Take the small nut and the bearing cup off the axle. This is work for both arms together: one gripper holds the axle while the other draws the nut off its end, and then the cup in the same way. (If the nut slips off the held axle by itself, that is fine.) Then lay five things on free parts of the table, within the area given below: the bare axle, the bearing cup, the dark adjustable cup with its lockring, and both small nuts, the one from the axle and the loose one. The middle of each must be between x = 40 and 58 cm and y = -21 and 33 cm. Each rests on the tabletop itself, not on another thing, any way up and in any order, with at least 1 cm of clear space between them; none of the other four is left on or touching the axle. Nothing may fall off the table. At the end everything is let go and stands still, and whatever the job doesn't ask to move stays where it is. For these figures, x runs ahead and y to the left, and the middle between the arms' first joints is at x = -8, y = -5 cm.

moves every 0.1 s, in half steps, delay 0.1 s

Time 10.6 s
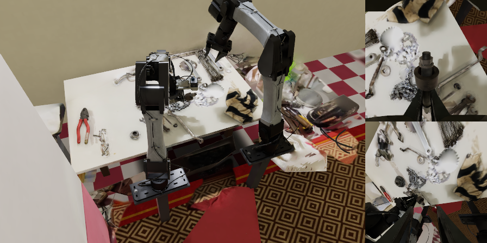C549 R524661470469595508594532486045 L500696450549585518501520402015

R411496496470530523500 L458440542529458466490
R410494494468532524500 L460438543528458464490
R410492491468532524500 L461438540528460464490
R409488490468532524500 L461438540528460464490
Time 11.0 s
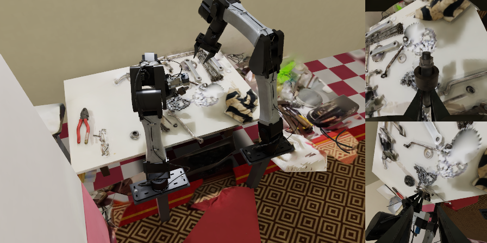C549 R512662470461592500587537468045 L492694456552575540526531408015

R408486491468532524500 L460438538528460464490
R408490491468532524500 L457438538528460464490
R411496489468532524500 L456438536526460466490
R435494490474522518500 L471442525518472472490
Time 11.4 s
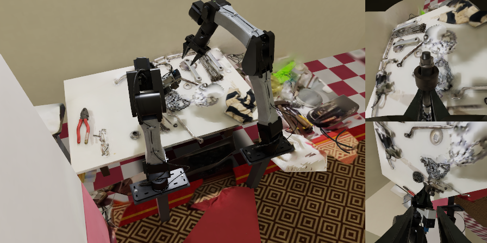C549 R497662470450586493575539447045 L483691463549560563553537424015

R448502485481514511500 L476444522516478476490
R454512486488508507500 L477442523521482480490
R454516486491504505500 L472440524523482484490
R467520485491502501500 L478444518518488487490
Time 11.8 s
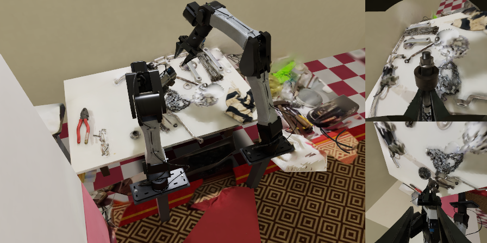C549 R491662469445583491570540440045 L481691465546554570564534431015

R473522491494502501500 L483444515517492490490
R476524491 L486444516517496494490
R479524489 L486444516518496496490
R481516488 L486444516520498497490
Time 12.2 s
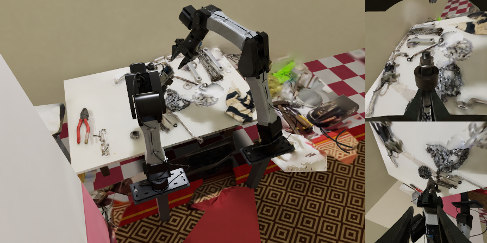C549 R487665467445583490569539439045 L479691465545552573569531435015

R482514490 L486444516520498497490
R482514490 L486444516521498499490
R482512490 L486444516521498499490
R486506492 L485446514519498500490
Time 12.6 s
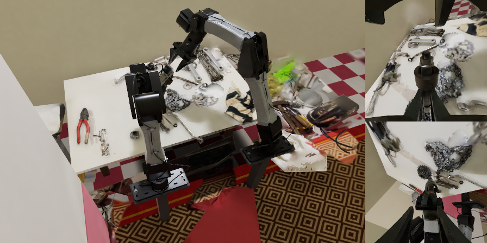C549 R485668466445583489569538438045 L479690466544551574571531436015

R491504496 L485446514517500501490
R495504499 L485444514517500501490
R495504499 L488444514520500502490
R495502499 L492450514517502501490
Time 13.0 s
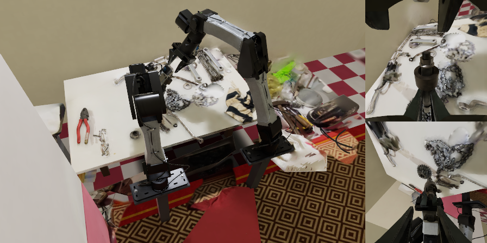C549 R484668466445583489569538438045 L478689466544550575571532438015

R495502499 L497462511512502500490
R496502498 L498478508507502500490
R496502498 L496482509
L496486509
